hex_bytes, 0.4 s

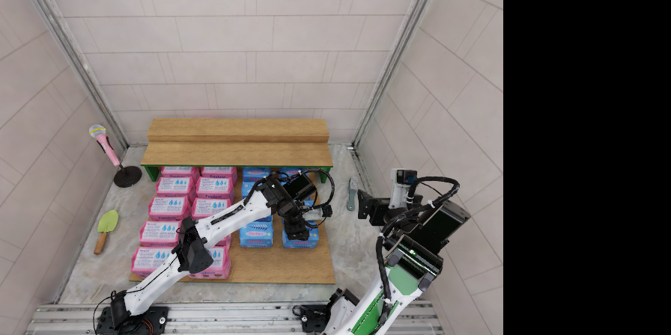R 331 528 346, -1 35 94, -100 -1 -1, 93. L 167 742 350, 47 88 -2, 2 2 100, 74. Camera 860, -1 77 64, 100 1 0

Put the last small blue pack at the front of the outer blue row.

8008008008008008000007FD80E800800800800338
